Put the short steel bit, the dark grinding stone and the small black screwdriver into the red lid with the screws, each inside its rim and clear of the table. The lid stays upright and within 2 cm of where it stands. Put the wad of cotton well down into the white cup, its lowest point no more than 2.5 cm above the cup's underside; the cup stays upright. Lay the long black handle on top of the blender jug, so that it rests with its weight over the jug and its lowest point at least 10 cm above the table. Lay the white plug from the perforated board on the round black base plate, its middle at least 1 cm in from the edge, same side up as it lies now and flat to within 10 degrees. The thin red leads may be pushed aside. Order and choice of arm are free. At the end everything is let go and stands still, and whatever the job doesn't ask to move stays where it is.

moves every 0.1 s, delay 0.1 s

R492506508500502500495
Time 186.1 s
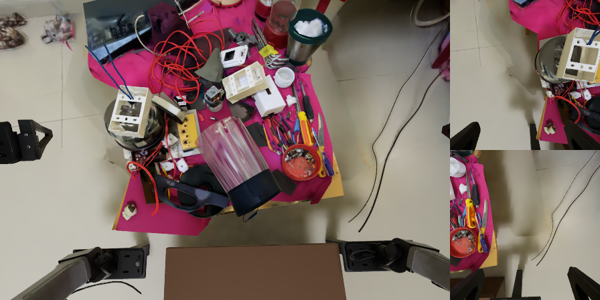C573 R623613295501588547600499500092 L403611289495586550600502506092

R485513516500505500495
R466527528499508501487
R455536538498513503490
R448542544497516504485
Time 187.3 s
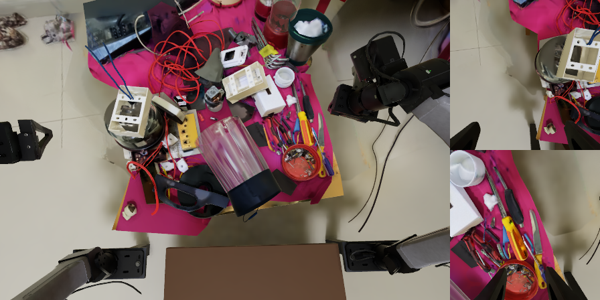C573 R572652326500596528596509472039 L403611289495586550600502506092

R449537537497518505491
R462543526498514503493
R472550517499510501500
R485544505498507500500
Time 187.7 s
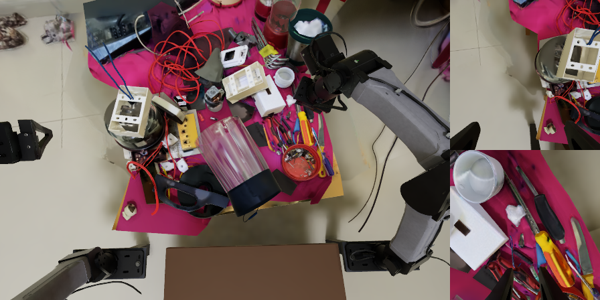C573 R559664335499597526592511461029 L403611289495586550600502506092

R491537502499505499500
R496524500499503499500
R498514501
R498509501
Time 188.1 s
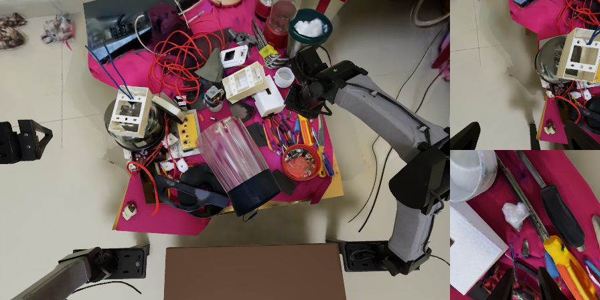C573 R556674336499597525590511457029 L403611289495586550600502506092

R499508499
R500509498
R500508498
R500508498
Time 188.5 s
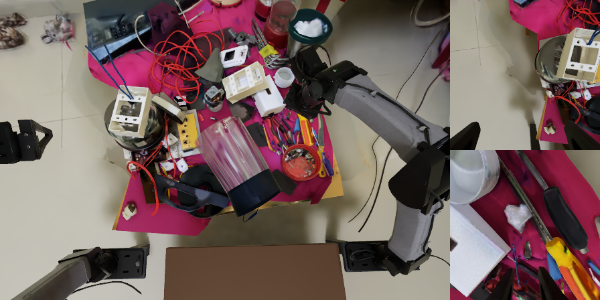C573 R556674336499597525589512457029 L403611289495586550600502506092

R500506498
R501503499
hold
R502499500
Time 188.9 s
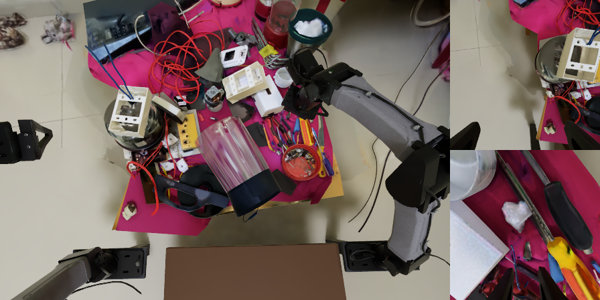C573 R555676336500597524590510457029 L403611289495586550600502506092

R502499500
hold
hold
hold
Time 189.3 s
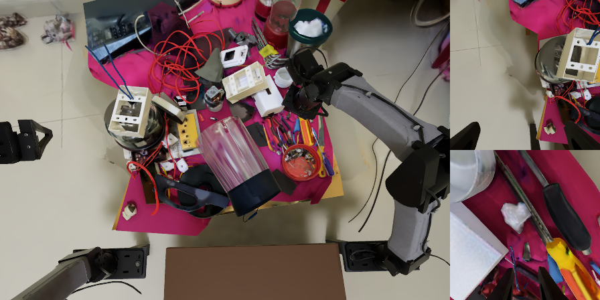C573 R556676336501597524590510457029 L403611289495586550600502506092

R499506500501497500500
R497513502501495500500
R496517502501494500500
R495516504502493500500
R495515503502494500500
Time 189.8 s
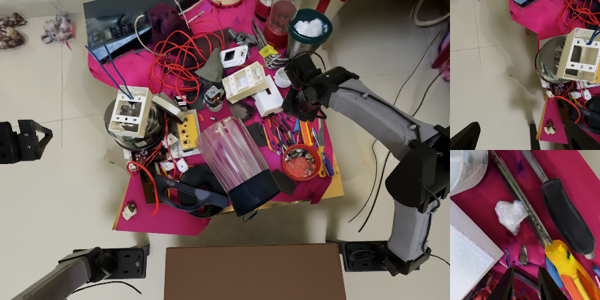C573 R556680335501597524590509458028 L403611289495586550600502506092

R495515502501495500500
R496512502501496501500
R496510502501496501500
R497507502500497500500
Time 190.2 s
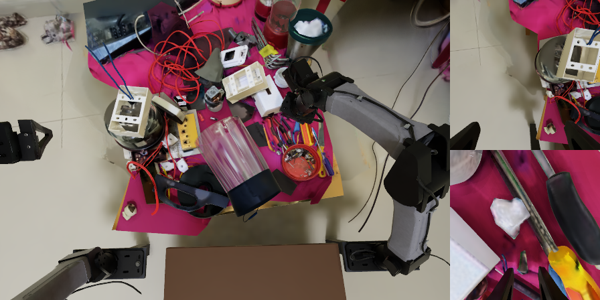C573 R556684335501597524591509460028 L403611289495586550600502506092

R496503503501497501500
R496502503501497501500
R496500503501497501500
R497500502501497501500
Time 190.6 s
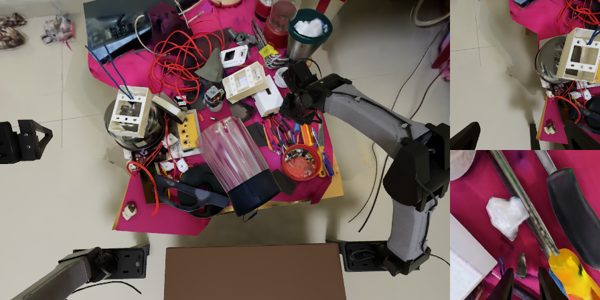C573 R556685335501597524591509460028 L403611289495586550600502506092

R497500502501497501500
R497500502
R498500501
hold
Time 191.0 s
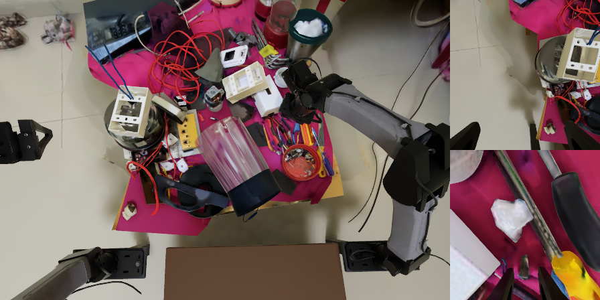C573 R555685336501597525592509462028 L403611289495586550600502506092

hold
hold
R499501498
hold
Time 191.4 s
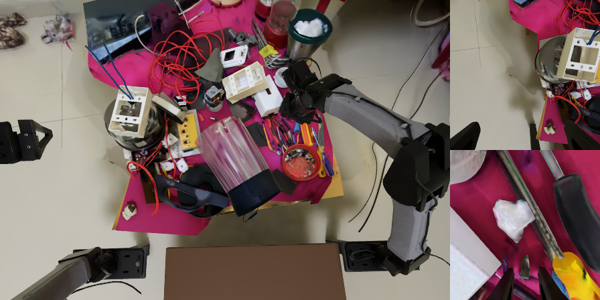C573 R555685336500597525592509462028 L403611289495586550600502506092

hold
hold
R498499500
hold
R498501500
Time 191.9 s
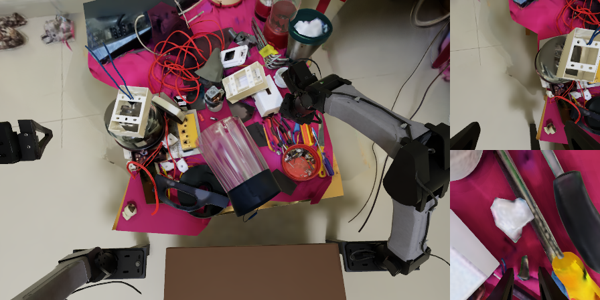C573 R555685336500597524592509462028 L403611289495586550600502506092

R498502500
R499503500500500500480
R499502500499500500480
R500502500499500500490
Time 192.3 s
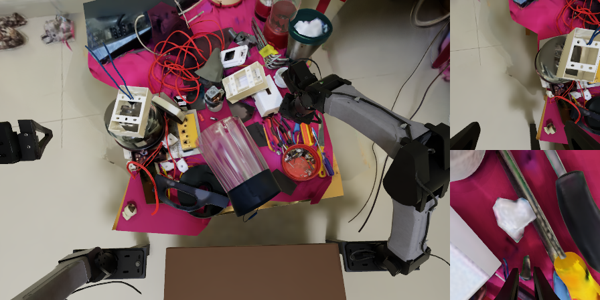C573 R555685336500597525592510462012 L403611289495586550600502506092

R500503499
R501503499
R501503499
R500473501502500501504
R499443504505500503500
R501431495505500503500
R504426484505500503500
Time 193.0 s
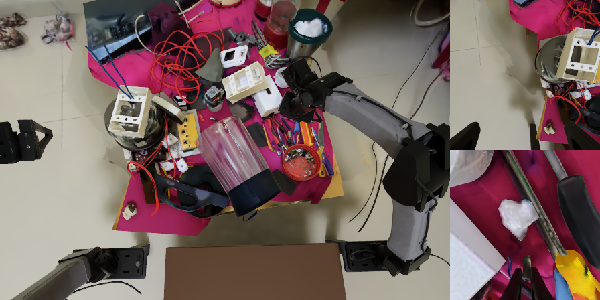C573 R554680337498596526592512463012 L403611289495586550600502506092

R507437472504501502500
R507449467503501502500
R509469461
R510482459
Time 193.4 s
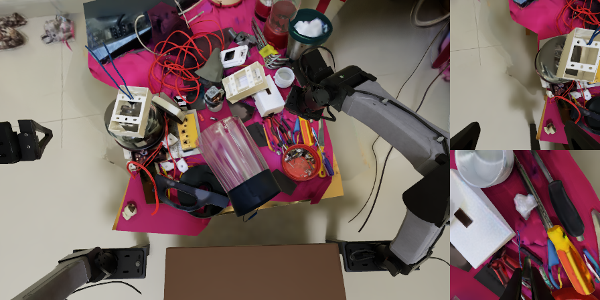C573 R554667329496596529593514465012 L403611289495586550600502506092

R510485458502504501500
R508482460504504502500
R508479454507505503500
R508480447508505504500
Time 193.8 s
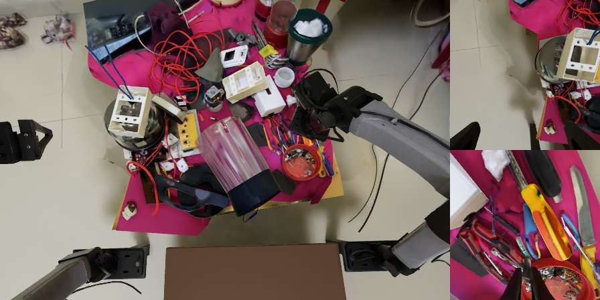C573 R558670312499598522593509464012 L403611289495586550600502506092

R509488445508506503500
R508494451507506503500
R506504472508507503500
R504511488508507503500
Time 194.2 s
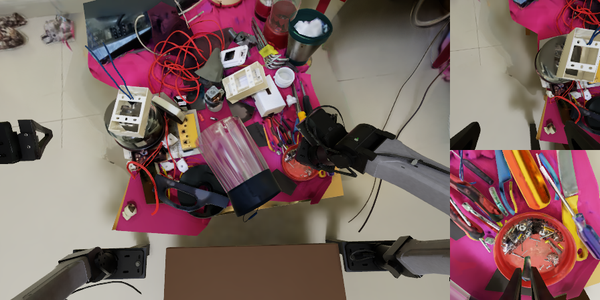C573 R560672291498598520593509465012 L403611289495586550600502506092

R504517500507506501500
R503520505506505499500
R502516508506504499500
R503514507505504499500
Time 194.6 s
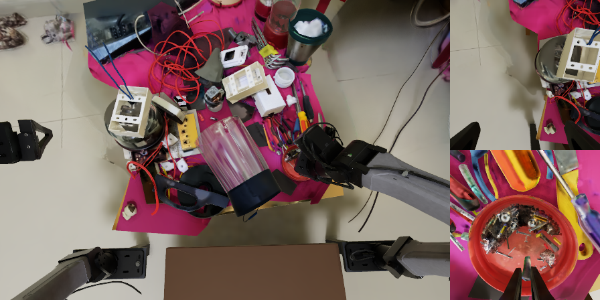C573 R561680289499598520592509462012 L403611289495586550600502506092

R504509506505504499500
R504504506505503499500
R504501506505503499500
R505500505505503498500
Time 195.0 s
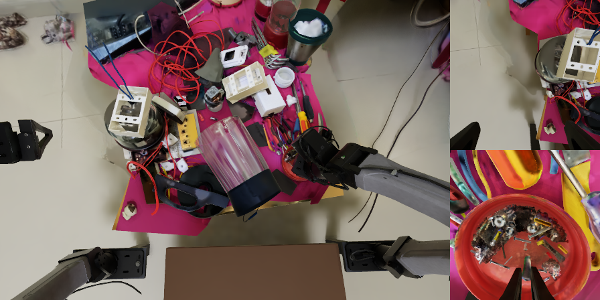C573 R560684289498598521592510462012 L403611289495586550600502506092

R505499504504503498500
R505498504504503498500
R506498504504503498500
R506498504504503498500
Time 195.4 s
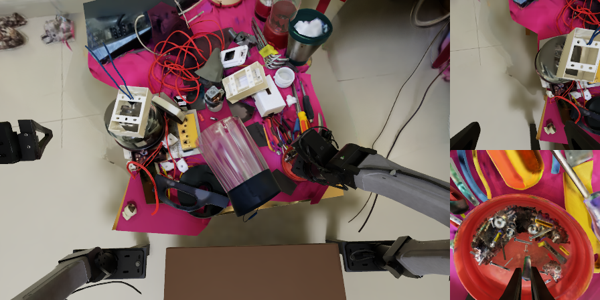C573 R560684289498598521592510462012 L403611289495586550600502506092

R505497504504503498500
R504497503503502499500
R504497503
R503497502
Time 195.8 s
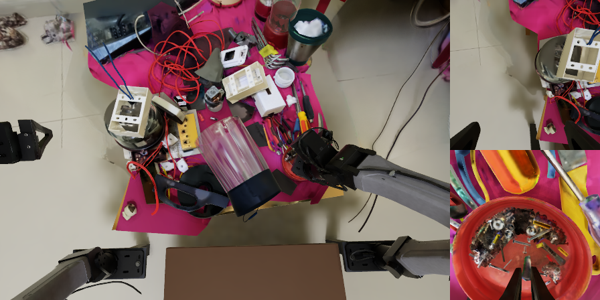C573 R561684290500597523591509460012 L403611289495586550600502506092

R503497501
R502497501
R502497500
R501497500
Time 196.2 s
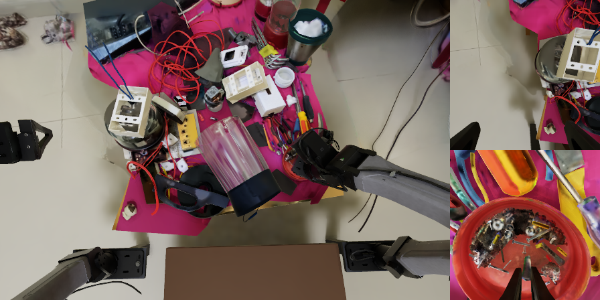C573 R562684290501597524591509460012 L403611289495586550600502506092

R500497499
R498498499
R498498499
R498498500
R498498500
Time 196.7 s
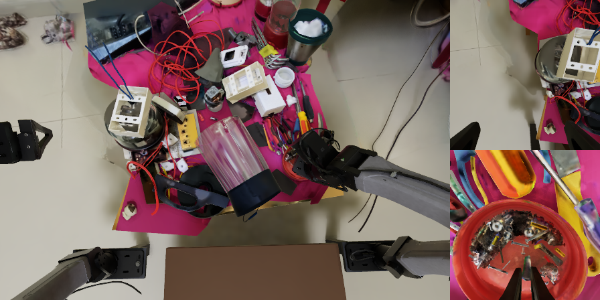C573 R562684290501597525591510460012 L403611289495586550600502506092

R498499499
R498500499
R498500499
R498500499
R498500499499500500514
R498500499499500500508
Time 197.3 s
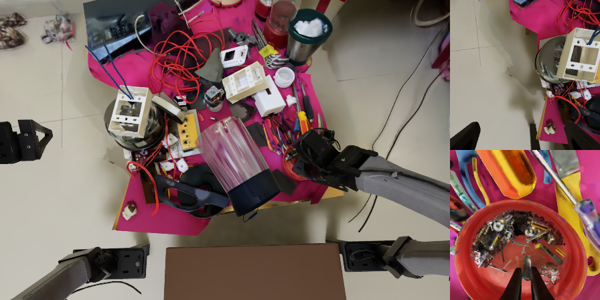C573 R562683290501597525591510460015 L403611289495586550600502506092

hold
hold
hold
hold
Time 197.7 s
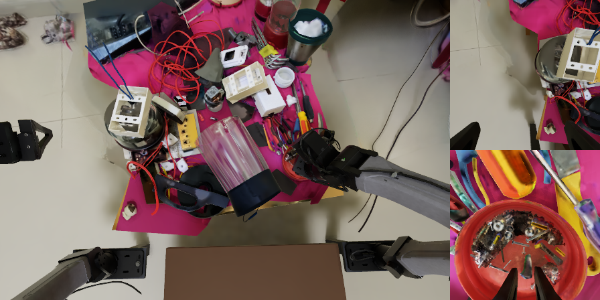C573 R562683290501597525591510460020 L403611289495586550600502506092

hold
R497478502501500502500
R496458504503500503500
R495452508504499504500
R496455510503499503500
R498480515497488500500
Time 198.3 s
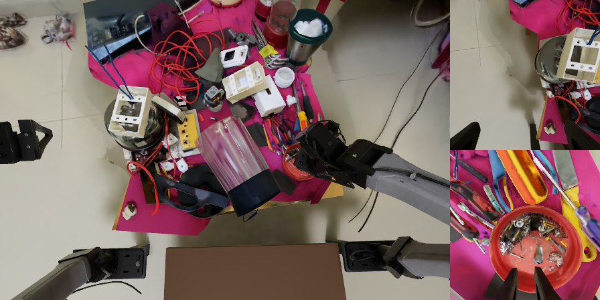C573 R558670294495595530590517461020 L403611289495586550600502506092

R498500520492477497500
R498509534491465496500
R494513544491456495500
R492509541493457497500
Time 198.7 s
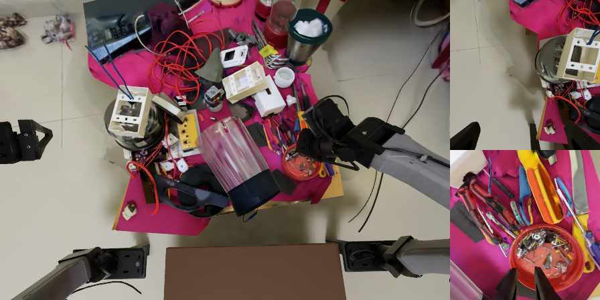C573 R557667305490597523597515480020 L403611289495586550600502506092

R492506534495460498500
R493507523495464499500
R494509520494467498500
R495511520493469498500
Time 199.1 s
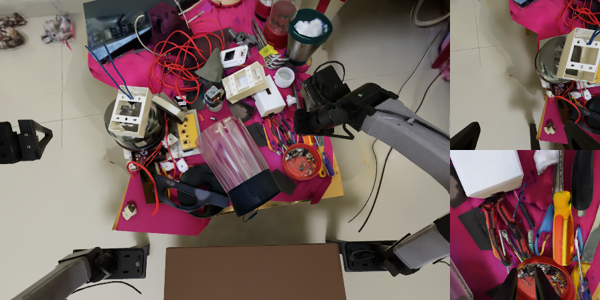C573 R554666318484597518598514512020 L403611289495586550600502506092

R496511521493470498500
R497512521493469499500
R497513520493469499500
R498515515494473499504
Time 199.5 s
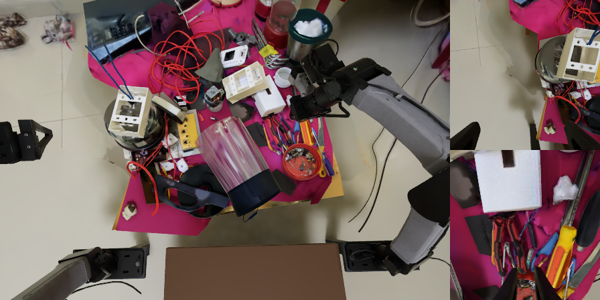C573 R551665328481597512592514537020 L403611289495586550600502506092

R498517510495476499500
R499520505495483499500
R498522506495489500500
R500532502494493499500
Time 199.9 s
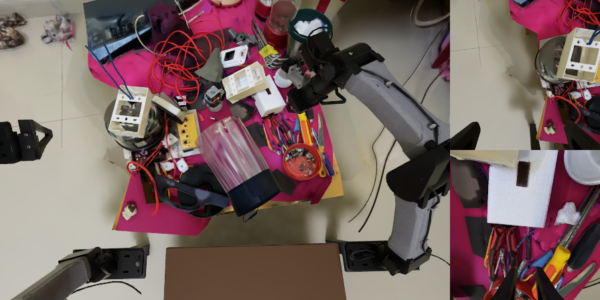C573 R550666333480598508585514552023 L403611289495586550600502506092

R501541498494495499500
R501537497494496499500
R501531497495497499500
R499523502498497501500
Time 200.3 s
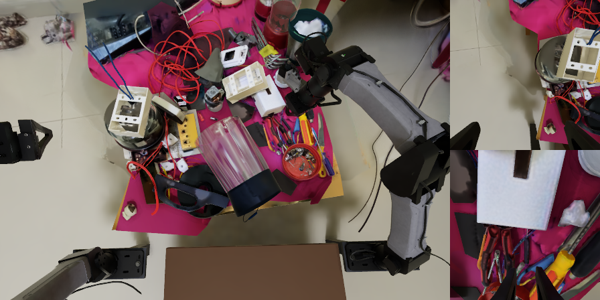C573 R550672332482598503584514553023 L403611289495586550600502506092

R499520502498498501500
R499519502498498501500
R499519502
R499518502
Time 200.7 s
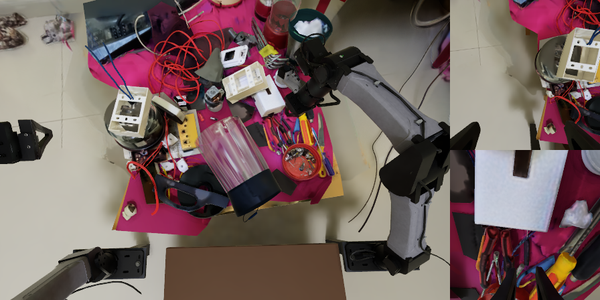C573 R550673332481598502583515553023 L403611289495586550600502506092

R500514501
R499506502
hold
R499498501
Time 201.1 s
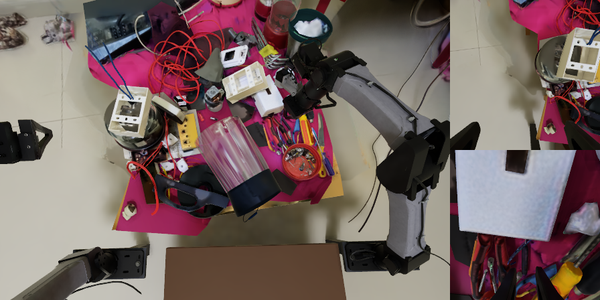C573 R550677332481598500583516554023 L403611289495586550600502506092

hold
R500498500
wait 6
R499482503506500504500
R497466505512500508500
R499466502514500511500
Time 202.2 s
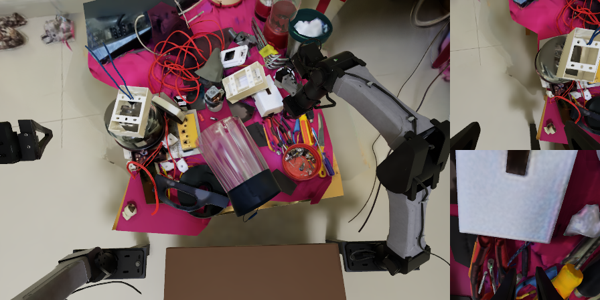C573 R551679331480598500583516554023 L403611289495586550600502506092

R500464502516500512500
R498474504514500511500
R497487505511500509500
R496510503505500505500
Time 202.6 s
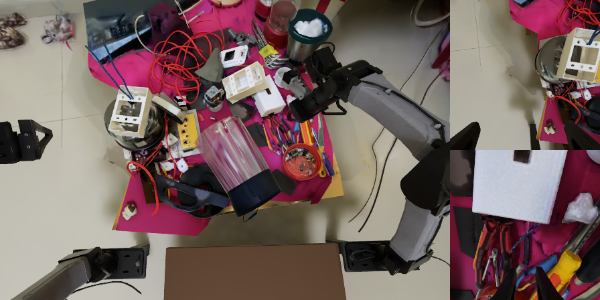C573 R552675329473596508582518554023 L403611289495586550600502506092

R497526499501499502500
R497522501
R496519501501500501500
R496516500
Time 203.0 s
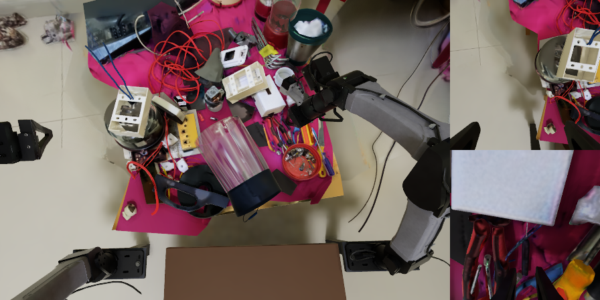C573 R552681328472596508582519554023 L403611289495586550600502506092

R497514499
R497511499
R497508499
R497505500
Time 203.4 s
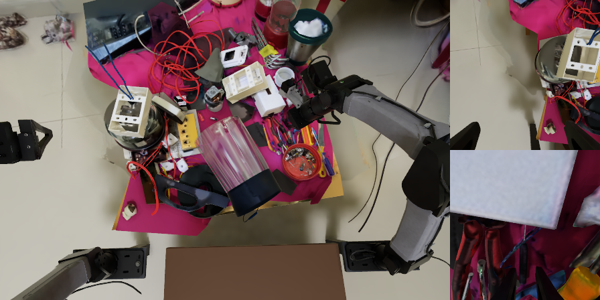C573 R552683328472596509582519554023 L403611289495586550600502506092

R497505499
R498506498
R498505498
R498505498
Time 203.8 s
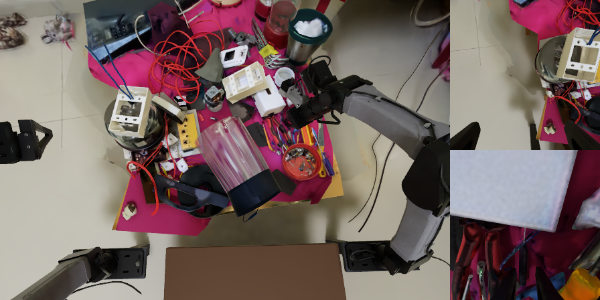C573 R552684328472595509582519554023 L403611289495586550600502506092

R498504499
R499502499
hold
hold
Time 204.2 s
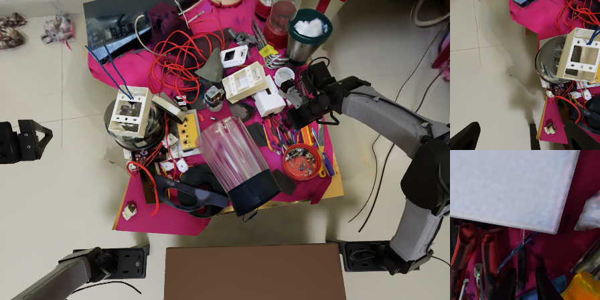C573 R552685328472596509582519554023 L403611289495586550600502506092

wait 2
R499501500
R498503499
R498503499499500500484
R499502499499500500484
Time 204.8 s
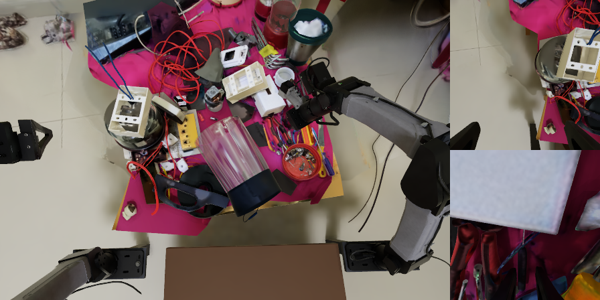C573 R552685328472595509582519554015 L403611289495586550600502506092

R499501499499500500492
hold
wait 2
R500495498497500498500
R502488497494500496500
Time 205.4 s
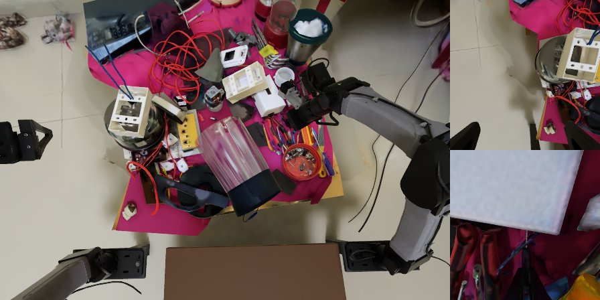C573 R552685328471595509582520554008 L403611289495586550600502506092

R503486495492500495500
R506485490491500494500
R510477482493500495500
R513469477495500496500
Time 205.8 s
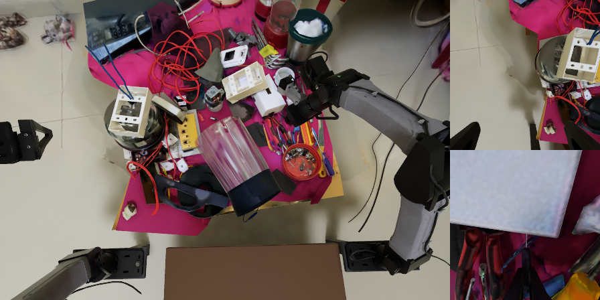C573 R552683329473596505582520554008 L403611289495586550600502506092

R514461478500500498500
R512450482506500501500
R512447482509500503500
R511451484510500503500
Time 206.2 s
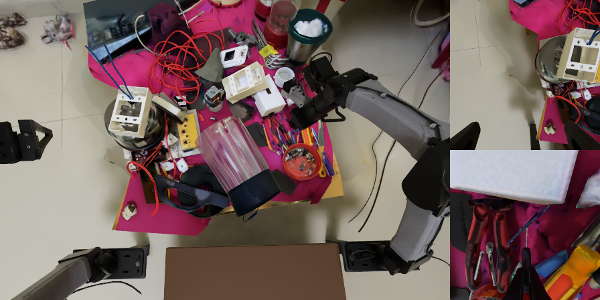C573 R554676322474597503582521553008 L403611289495586550600502506092

R509461482508499503500
R506469481507497502500
R502473467508494503500
R498475453509491504500
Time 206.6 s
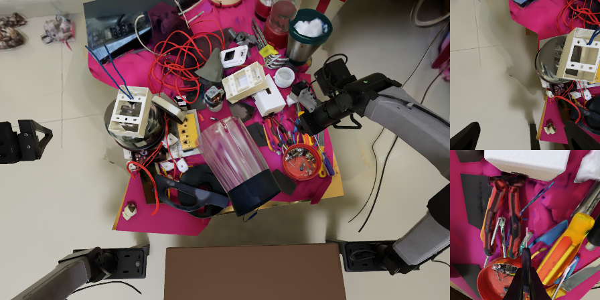C573 R558671315473596504582520554008 L403611289495586550600502506092

R495477442510488504500
R492478442510486505500
R492487457510488505500
R494496470509491505500
